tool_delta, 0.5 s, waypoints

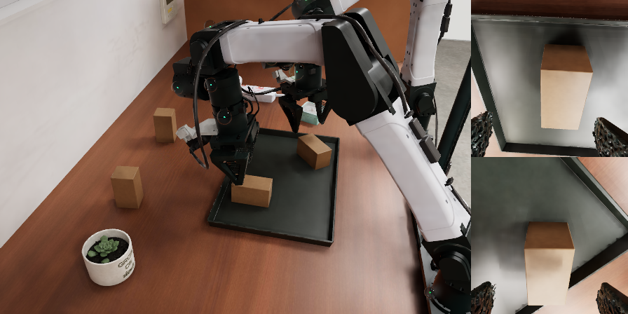R 166 481 805, 9 99 -11, 87 -2 48, 70. L 13 479 631, 19 98 -7, 23 3 97, 69. Camera 571, 0 58 81, 100 0 0

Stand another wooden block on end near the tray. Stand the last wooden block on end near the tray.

R493504554502480503501 L512509560498486501501
